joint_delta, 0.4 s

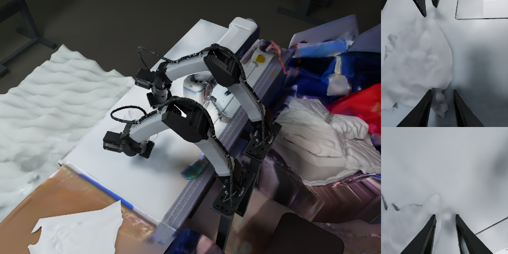R joints 14 127 95 -47 10 51, 457 -47 17, 23 -12 -97, -61 -79 -4, 37. L joints 17 120 75 -44 39 100, 390 145 17, 22 -59 -78, -98 -16 -15, 39. Camera -152 687 1097, 32 -52 -79, -85 -52 0

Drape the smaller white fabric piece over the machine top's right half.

R500506500503498498499 L499507504497493501501
